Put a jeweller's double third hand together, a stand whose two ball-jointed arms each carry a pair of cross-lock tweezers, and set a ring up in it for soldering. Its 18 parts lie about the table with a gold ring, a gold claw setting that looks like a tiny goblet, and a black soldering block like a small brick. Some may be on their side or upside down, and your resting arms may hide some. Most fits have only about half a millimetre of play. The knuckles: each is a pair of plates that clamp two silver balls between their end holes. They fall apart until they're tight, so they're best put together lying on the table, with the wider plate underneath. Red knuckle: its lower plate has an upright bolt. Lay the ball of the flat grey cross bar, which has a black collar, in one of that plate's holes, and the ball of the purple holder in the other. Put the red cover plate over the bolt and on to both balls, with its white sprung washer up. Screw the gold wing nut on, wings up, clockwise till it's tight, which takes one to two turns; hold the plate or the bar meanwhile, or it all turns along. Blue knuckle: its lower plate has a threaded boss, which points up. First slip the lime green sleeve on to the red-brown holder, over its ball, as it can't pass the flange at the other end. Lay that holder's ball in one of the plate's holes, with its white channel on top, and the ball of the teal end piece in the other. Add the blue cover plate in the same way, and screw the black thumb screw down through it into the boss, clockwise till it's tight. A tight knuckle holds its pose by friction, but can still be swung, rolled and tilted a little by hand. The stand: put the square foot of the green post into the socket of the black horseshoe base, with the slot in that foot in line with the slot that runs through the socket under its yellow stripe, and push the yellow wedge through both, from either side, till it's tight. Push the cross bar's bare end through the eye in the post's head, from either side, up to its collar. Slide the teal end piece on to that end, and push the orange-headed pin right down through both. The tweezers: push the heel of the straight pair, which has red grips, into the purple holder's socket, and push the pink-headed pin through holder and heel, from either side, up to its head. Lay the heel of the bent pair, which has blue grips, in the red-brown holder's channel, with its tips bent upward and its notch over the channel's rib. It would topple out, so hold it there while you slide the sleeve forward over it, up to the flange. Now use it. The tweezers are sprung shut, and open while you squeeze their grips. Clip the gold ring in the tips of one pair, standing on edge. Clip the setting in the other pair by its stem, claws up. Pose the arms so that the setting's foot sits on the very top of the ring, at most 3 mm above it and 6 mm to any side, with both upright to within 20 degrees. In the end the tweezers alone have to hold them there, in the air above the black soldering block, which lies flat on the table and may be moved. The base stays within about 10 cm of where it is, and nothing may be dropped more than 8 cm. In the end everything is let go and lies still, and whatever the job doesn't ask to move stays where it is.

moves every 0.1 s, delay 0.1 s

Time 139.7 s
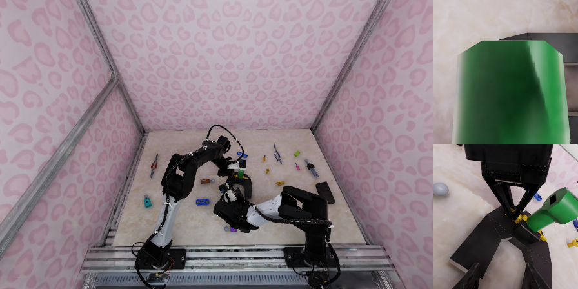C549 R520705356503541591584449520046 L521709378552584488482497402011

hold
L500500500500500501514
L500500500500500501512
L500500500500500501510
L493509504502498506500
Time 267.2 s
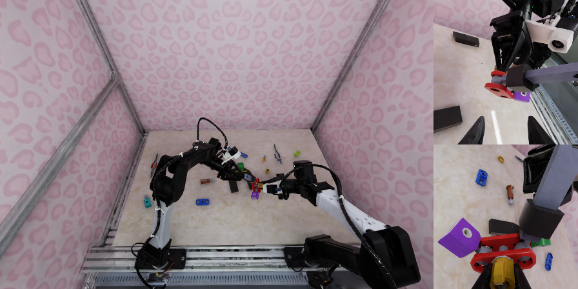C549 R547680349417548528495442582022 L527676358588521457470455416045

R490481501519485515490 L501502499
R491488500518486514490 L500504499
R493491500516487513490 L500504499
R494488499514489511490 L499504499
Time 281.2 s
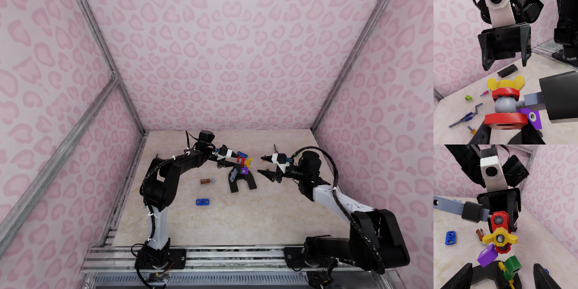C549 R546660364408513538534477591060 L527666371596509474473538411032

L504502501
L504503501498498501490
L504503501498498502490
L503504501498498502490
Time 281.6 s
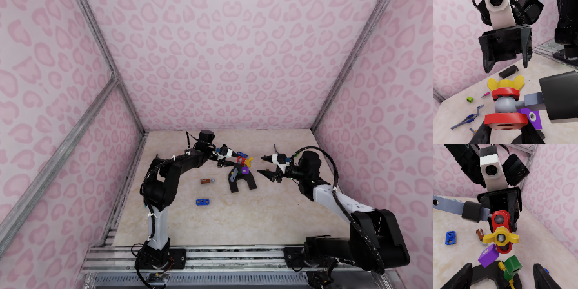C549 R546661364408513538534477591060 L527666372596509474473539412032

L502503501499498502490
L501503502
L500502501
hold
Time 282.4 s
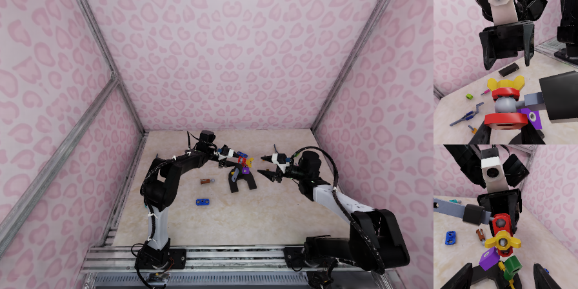C549 R546661364408513538534477591060 L528667372597510476474537411032

hold
R492502502
R485503505
R482503507499500500500
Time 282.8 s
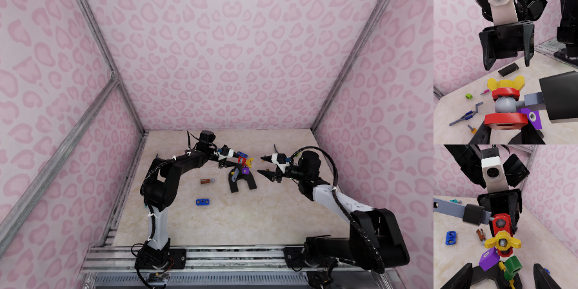C549 R545661364408513537533478592060 L528667372597511476474536411032

R484500509
R488498510501503501500
R490497510501504501500
R491498509501504501500
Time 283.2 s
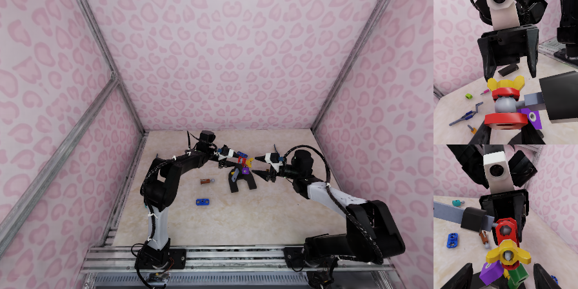C549 R539663365407514534531479593060 L528667372597511476474536411032

R492497509501504501500
R492497509501503501500
R494497508501503501500
R495497506501503501500
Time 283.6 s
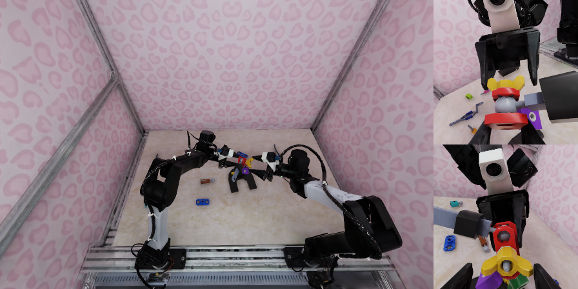C549 R536663367407514535532479593060 L528667372597511476474537411032

R496497505501503501500
R497497505
R499498505
R500498504
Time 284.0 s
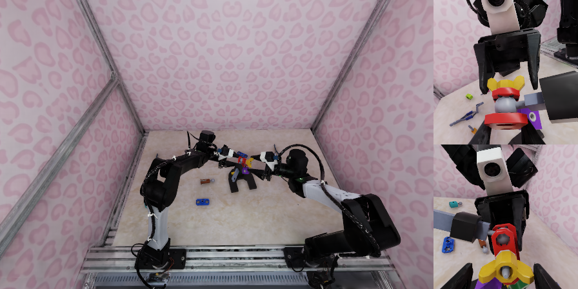C549 R535663367407514535532479592060 L528667372597511476474537411032

R500497504
R500497504
R499498503
R499499502
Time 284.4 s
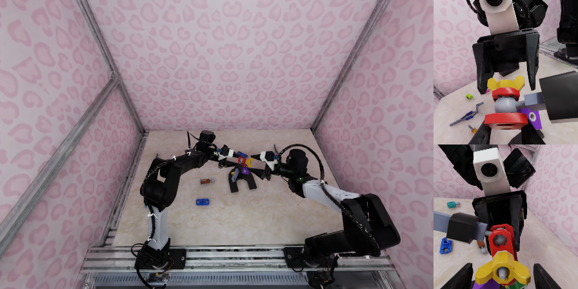C549 R535663368408513536533479592060 L528667372597511476474537411032

hold
hold
hold
R500500499500500500460
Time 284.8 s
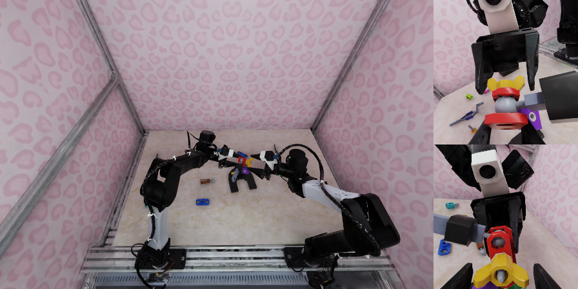C549 R535662368408513537534478592060 L528667372597511476474537411032

R500500499500500500460
R500500500500500500460
R500500500500500500460
R500500500500500500460
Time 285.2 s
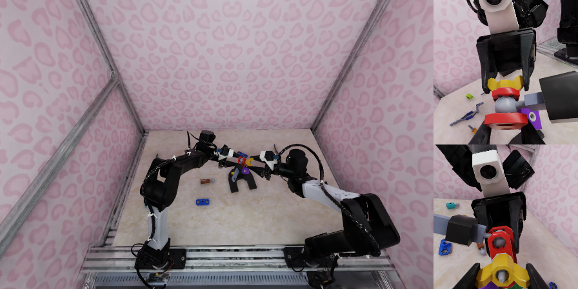C549 R535662368408513537534479592045 L528667372597511476474537411032

R500500500
R500500499
R500500500
hold
R500500499497502501490
R500500498494504502490
R500500498491506502490
R501500497490507503490
R502501498489508503490
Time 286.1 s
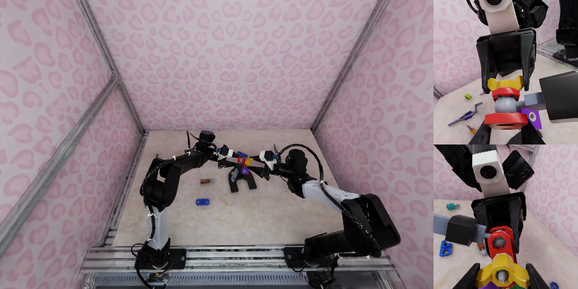C549 R535662368408513537535480592045 L527666371596510475473535410032

R502501498488508504490 L502501502
R503502501490507503490 L503501504503498500490
R504503503492506502490 L503501505504497500490
R504503503492505502490 L503501505505497500490
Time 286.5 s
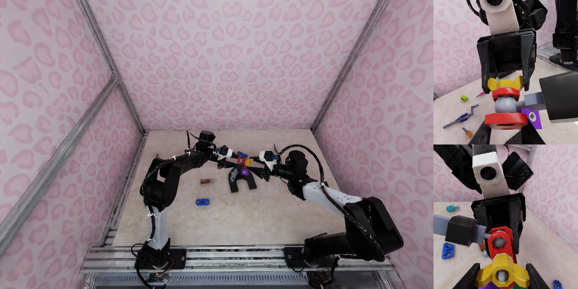C549 R534662367409513539537483591046 L527666370596509473472533410032

R504503503492505502490 L503501504505497500490
R504503503492505502490 L502501504505498500490
R504503503492505502490 L502501504504498500490
R504503503492505502490 L502501504504498500490
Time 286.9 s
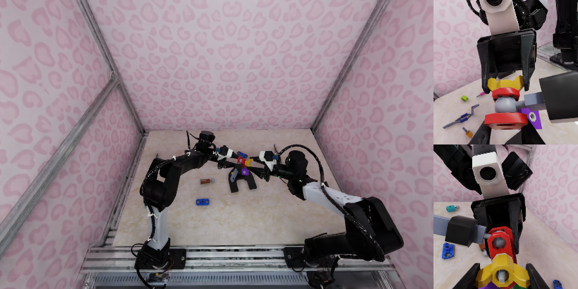C549 R534662367409513539537483591046 L527666370596509473472533410032

R504503503492505502490 L502501504504498500490
R504503503493505502490 L502501504503498500490
R503503503493504502490 L502501503503498500490
R503503503494503501490 L501501503
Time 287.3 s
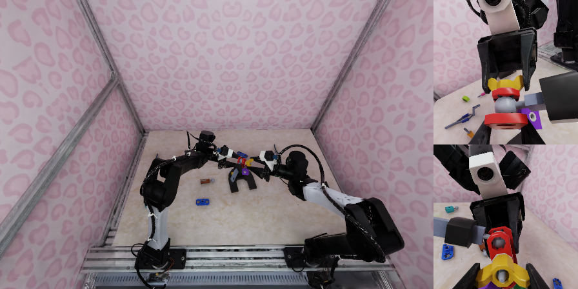C549 R535662367409513540538484591046 L527666371596509474472534410032

R502502503495503501490 L500500503
R502502502496502501490 L500500503
R501502502497502500490 L500500502
R501502501
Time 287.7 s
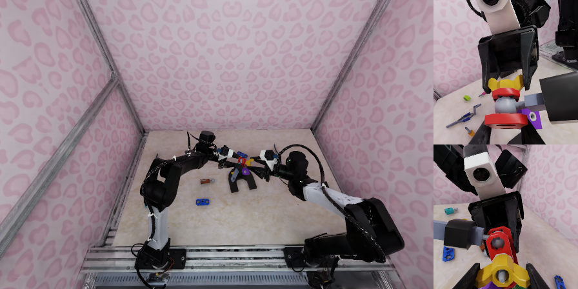C549 R535662367410513541540488591046 L528666371596509475473535410032

R501502501
R501502501
R501502501
hold
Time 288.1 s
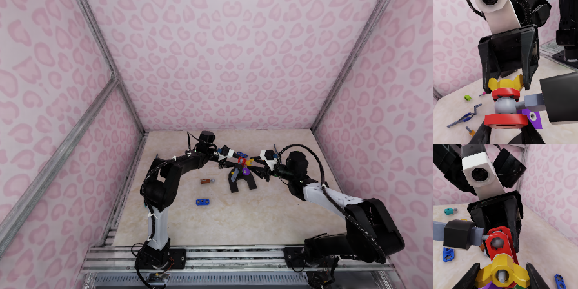C549 R535662367410513542541489591046 L528666371596509475473535410032

hold
L499500501501500500514
L499499501501500500510
L489498503500500500508
R495493493509493499490 L478498498489503501500
R493490491513490499490 L472499497485504501500
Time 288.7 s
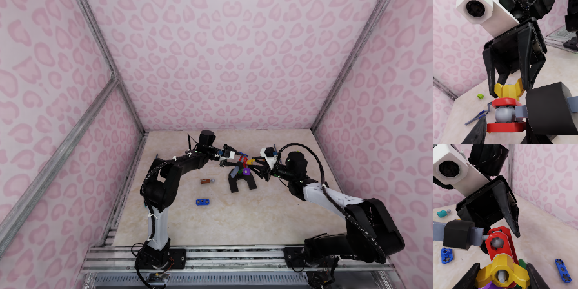C549 R537665370414518548549500587046 L529666374598512481478550416041

R494490491514490499490 L474498496482505501500
R494490491513491499490 L476499493480505501500
R494491492512492498490 L480500488478507501500
R495494494510494498490 L481501486477507500500
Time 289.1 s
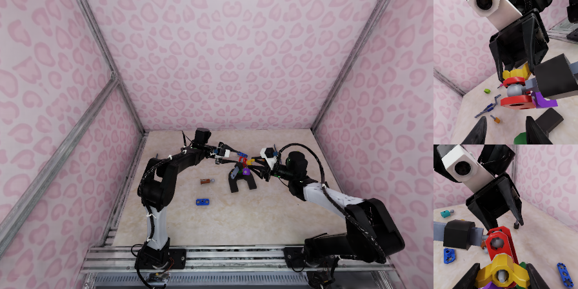C549 R536664369412516545546498589046 L523666377598513484479554419041

R498496497508496498490 L481500486476507500500
R499497499506498499490 L481501486476506499500
L481500486475506499500
L482501486475506499500
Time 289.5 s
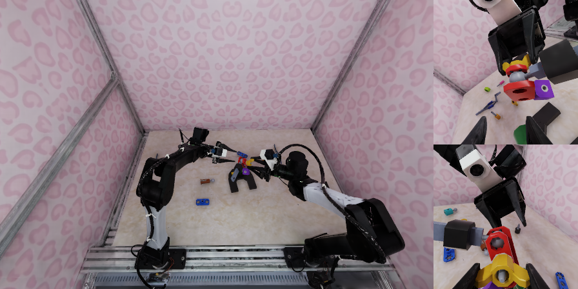C549 R535662367410514542541490591046 L520665378598515484478555419041

R501502501 L484500487475506498500
R501503501 L488502486474506498500
R501503501 L490506485472505498500
R500503501 L491506486472505498500
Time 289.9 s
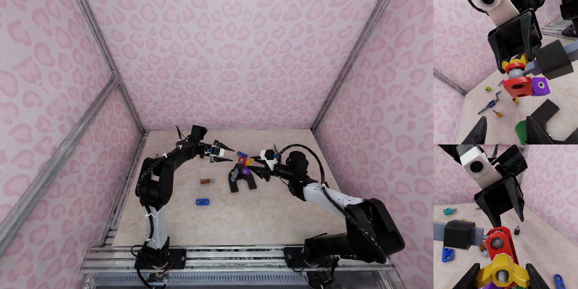C549 R535662367410513542541488590046 L518664378597516483477557421041

R500503501 L492505488472505498500
R500502501 L492505488472505498500
R501502501 L493505489475504498500
L495505488478503498500
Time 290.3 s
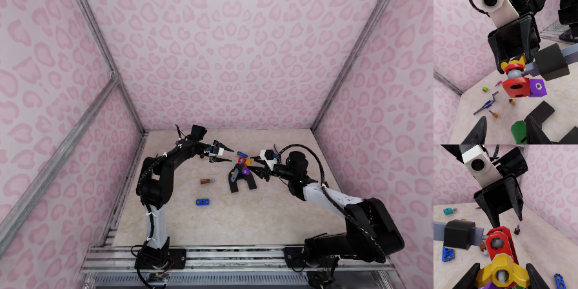C549 R535662368410514542541489591046 L517664378597515481476552418041

L497501488482503498500
L498501489486503499500
L499500493491502499500
L499501496495501500500
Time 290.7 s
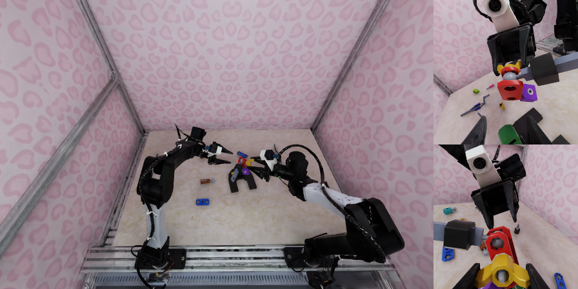C549 R535662368411514543541489590046 L516665375597510477475539412041

hold
hold
hold
hold
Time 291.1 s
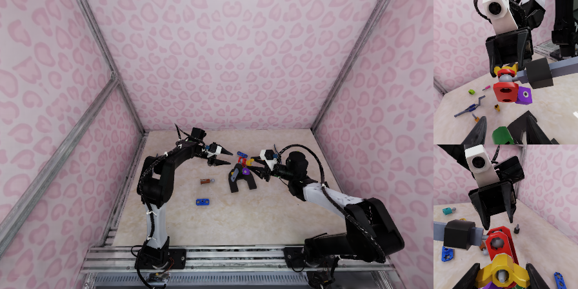C549 R535662368411514543542489590046 L516665374597509476474535410041

hold
R512502502495505496490 L504489500503492501500
R524505505490509491490 L507477498504485503500
R529507507486513488490 L509470497505478504500
R529503509486514486490 L512455506511473502500
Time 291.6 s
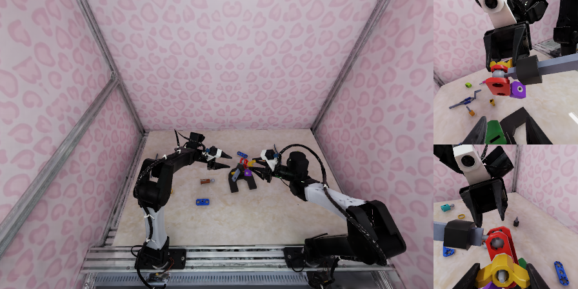C549 R539665368414521546546495589046 L515668372598512482479530407041

R525504510486514485490 L514460507512471501500
R524509509484514484490 L513473508509469501500
R525512509483514484490 L511481510507467502500
R525512508483514484490 L508482511507466501500
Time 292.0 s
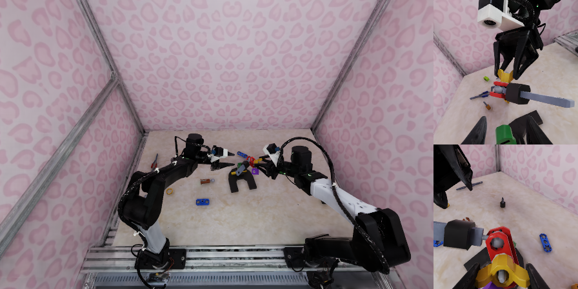C549 R546667372425539554559501581046 L519661370598517505499536407041

R524513509483514484490 L506481510507466501500
R523516509482514484490 L504481511508466500500
R523517508481514484490 L503483511508465500500
R523516508481514484490 L501485511508465500500
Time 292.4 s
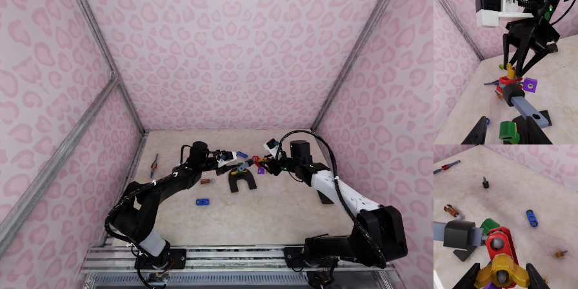C549 R553671376440558556570504571046 L523661369592523531521539410041

R523514508481515484490 L499487510508464500500
R524514507482515484490 L497486510508464499500
R524514506481515485490 L495487510508464498500
R522514505481515485490 L494487510509463498500
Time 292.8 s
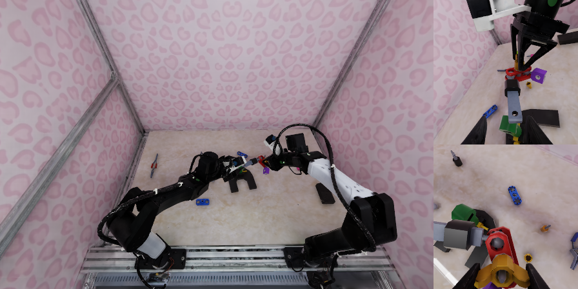C549 R560676381459575552581504558046 L527664368579528554540543419041

R521514505481515485490 L492488510509463497500
R521515504481515485490 L491491510509463497500
R521517503481515485490 L490499510508463498500
R522519503480515485490 L490505509507462498500
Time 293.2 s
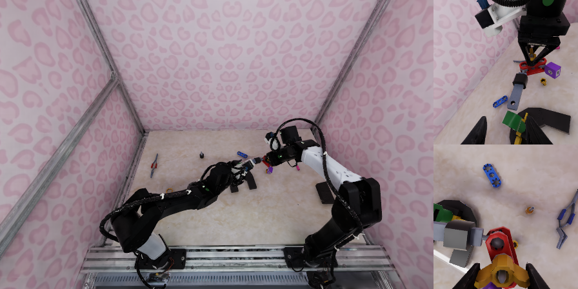C549 R565681386477587543589502545046 L529666367561527574557550435041

R510518499483512487490 L491506507507463497500
R498516494487509490490 L492502507508463495500
R494508489491505494490 L493502506510463494500
R496501490494503496490 L493506505510463493500
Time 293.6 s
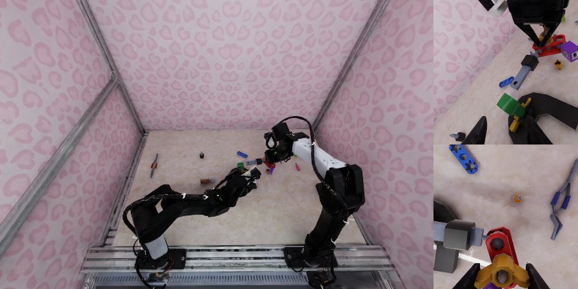C549 R567688389491594532594497534046 L530678367535530589568557454041

R502496494497502498490 L492514503510466493500
R503495496498501498490 L490518502509469493500
R503496495 L490517501509473493500
R503496495 L492502500509480491500
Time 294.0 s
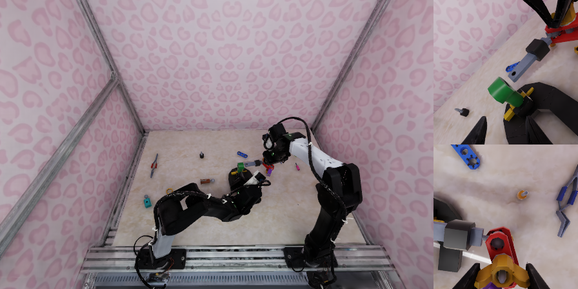C549 R566688388493595530595497532046 L531690367510527596574562475041

R502496496 L494499500509485491500
R501497497 L495497499508489490500
R501498498 L498501499507490491500
L499502498506492492500
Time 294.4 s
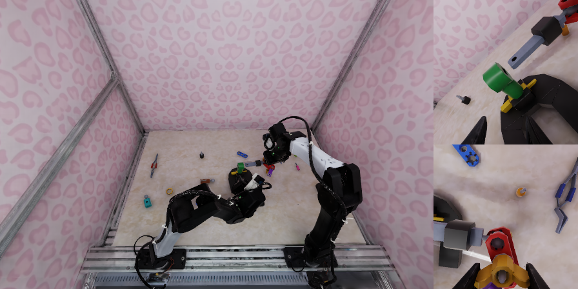C549 R567687387494596529595497532046 L529696368500524597576563484041

L500499498506493492500
L500496498506494492500
L500494499506494492500
L501494499506494493500
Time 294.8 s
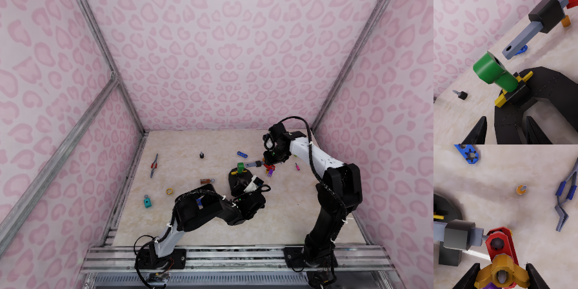C549 R567687386494596528595497532046 L529700368497524597577563486041

L501495498506494493500
L501496498506494493500
L500493498506494493500
L500490498506495493500
